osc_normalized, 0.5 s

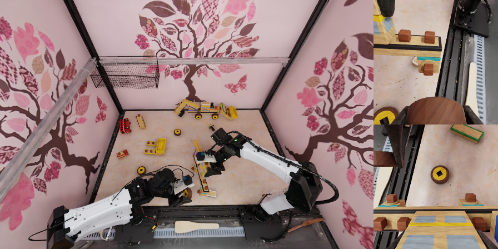R 179 -35 165, -21 61 -76, 98 18 -12, 63. L 68 57 142, 2 -77 -64, -96 -19 19, 51. Camera -123 63 887, 63 -1 -77, -2 -100 0

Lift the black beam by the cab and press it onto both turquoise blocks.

[-0.002, 0.006, -0.001, 0.004, 0.005, -0.002, -0.07, 0.006, -0.049, -0.094, 0.029, 0.015, 0.008, 0.19]
